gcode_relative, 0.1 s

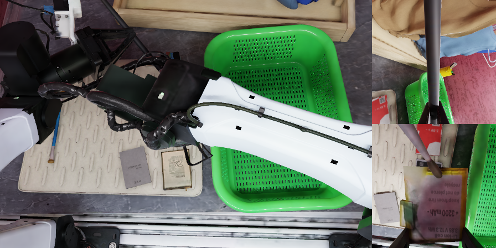R 205 67 140, 26 2 -96, 16 -99 2, 61. L 364 173 196, 62 -76 -18, -20 -37 91, 10. Camera 7 11 705, 34 9 -94, 3 -100 -8

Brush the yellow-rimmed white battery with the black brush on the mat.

T1 G91 G1 X0.0 Y0.0 Z0.0 A0.0 B0.0 C0.0 S49.7
T2 G91 G1 X0.0 Y0.3 Z0.3 A0.0 B0.0 C0.0 S0.0
